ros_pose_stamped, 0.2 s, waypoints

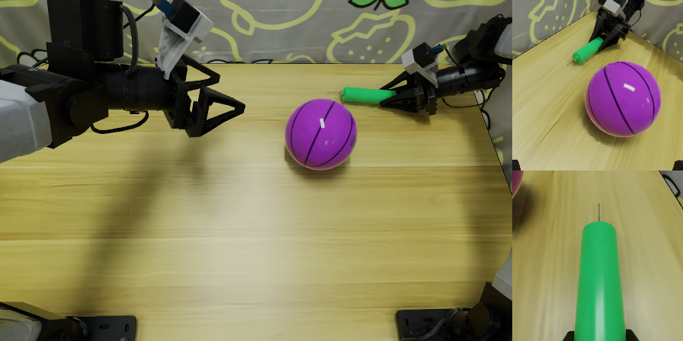R 457 -269 18, 6 87 -49, 100 -8 -2, 30. L 345 67 178, 28 -86 -42, -84 -43 32, 93. Camera 56 33 551, 39 -3 -92, -2 -100 3
right_pose: {position: {x: 0.4565, y: -0.2693, z: 0.0180}, orientation: {x: -0.638, y: -0.583, z: -0.364, w: 0.347}}
right_gripper: {position: 0.0303}
left_pose: {position: {x: 0.3447, y: 0.0675, z: 0.1780}, orientation: {x: 0.760, y: -0.366, z: 0.370, w: 0.391}}
left_gripper: {position: 0.0934}

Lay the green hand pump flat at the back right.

right_pose: {position: {x: 0.4568, y: -0.2695, z: 0.0172}, orientation: {x: -0.637, y: -0.587, z: -0.364, w: 0.342}}
right_gripper: {position: 0.0708}
left_pose: {position: {x: 0.3441, y: 0.0679, z: 0.1775}, orientation: {x: 0.762, y: -0.366, z: 0.368, w: 0.388}}
left_gripper: {position: 0.0941}
